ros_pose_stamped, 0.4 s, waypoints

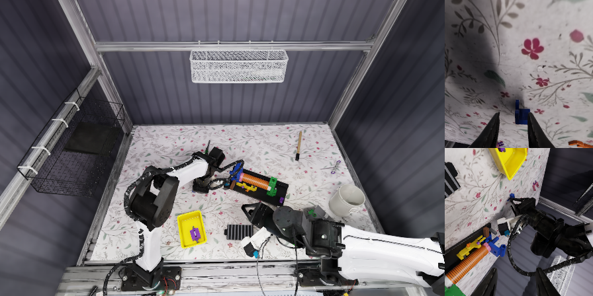R 162 -31 192, 61 64 -47, 5 56 83, 44. L 344 153 34, 20 23 -95, -98 13 -17, 32. Camera -123 62 872, 63 -1 -78, -2 -100 0
right_pose: {position: {x: 0.1621, y: -0.0309, z: 0.1923}, orientation: {x: 0.170, y: 0.840, z: 0.437, w: 0.273}}
right_gripper: {position: 0.0444}
left_pose: {position: {x: 0.3436, y: 0.1526, z: 0.0340}, orientation: {x: -0.658, y: 0.737, z: 0.019, w: 0.152}}
left_gripper: {position: 0.0317}

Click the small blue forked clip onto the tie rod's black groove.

right_pose: {position: {x: 0.1622, y: -0.0308, z: 0.1924}, orientation: {x: 0.172, y: 0.842, z: 0.433, w: 0.271}}
right_gripper: {position: 0.0449}
left_pose: {position: {x: 0.3421, y: 0.1584, z: 0.0219}, orientation: {x: -0.661, y: 0.735, z: 0.026, w: 0.150}}
left_gripper: {position: 0.0323}
